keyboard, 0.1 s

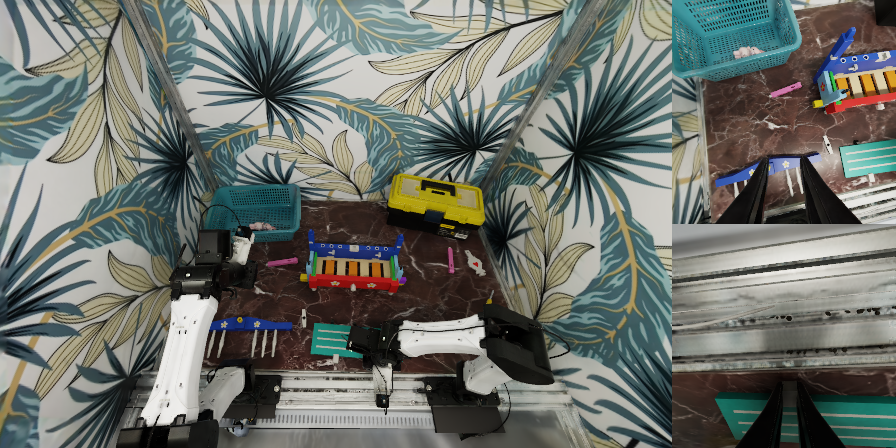R 142 879 181, 0 100 1, -100 0 8, 16. L -225 657 368, 11 82 56, 98 0 -19, 34. Camera 893, 2 78 63, 100 -2 0

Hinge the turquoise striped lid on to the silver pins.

R> r6 x16 L> d15 r3 s2 i1 e3 j2
